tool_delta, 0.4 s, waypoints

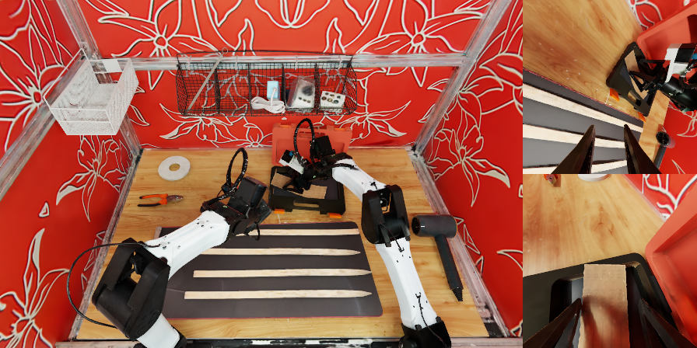R 93 842 683, -68 69 25, 35 1 94, 71. L -12 746 483, 27 76 59, 69 -58 43, 37. Camera 875, -1 76 65, 100 1 0

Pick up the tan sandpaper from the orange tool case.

R498493493501498500512 L500500501500500501501
